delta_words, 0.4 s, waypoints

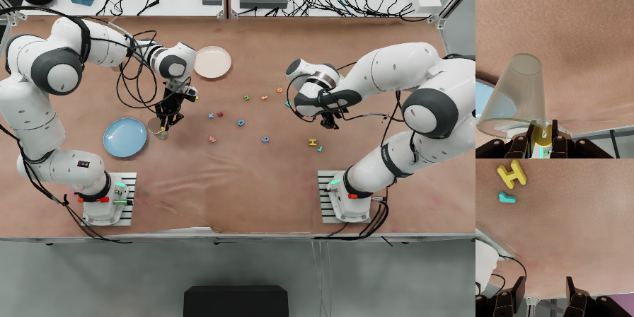R 435 1039 530, 66 71 -25, 35 0 93, 52. L -308 1078 523, -35 71 -61, 87 0 -50, 22. Camera 1193, 1 94 33, 100 -1 0

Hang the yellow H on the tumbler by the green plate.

R left 65 down 49 near 27 ccw 16 close 1 L tipaway 0 close 15
